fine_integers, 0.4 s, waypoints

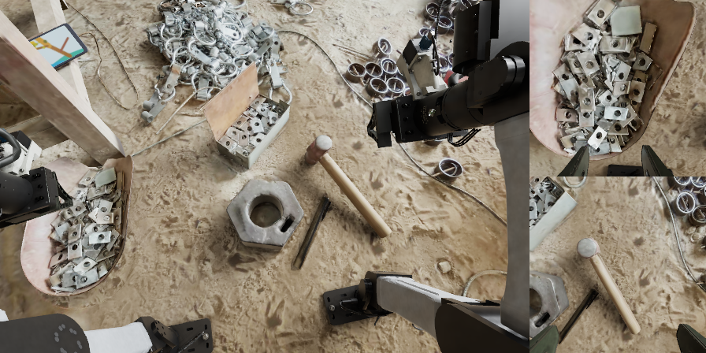R 271 -277 279, 43 0 -90, -3 -100 -1, 92. L 274 349 198, 14 -2 -99, 14 -99 4, 45. Camera 45 4 682, 40 -8 -91, -19 -98 0
27074,-27710,27904,-30619,534,-6842,9220,27394,34854,19811,30972,2270,2117,4468

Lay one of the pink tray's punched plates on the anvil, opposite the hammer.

27074,-27710,27906,-30619,534,-6843,9220,27198,38173,14951,30863,3035,-699,4406
